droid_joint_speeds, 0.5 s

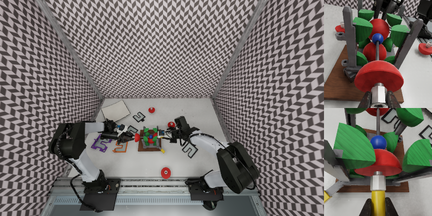R joints 27 87 45 -14 -35 -60, 271 -60 101, 16 73 -66, 97 1 25, 15. L joints 3 109 52 -48 73 95, 267 156 95, -3 -97 -26, -98 -2 17, 19. Camera -45 -55 799, 63 1 -77, 0 -100 -1

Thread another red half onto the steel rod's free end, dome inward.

[0.00, 0.00, 0.00, 0.00, 0.00, 0.00, 1.00, -0.01, -0.01, -0.01, 0.03, 0.00, -0.03, 0.94]
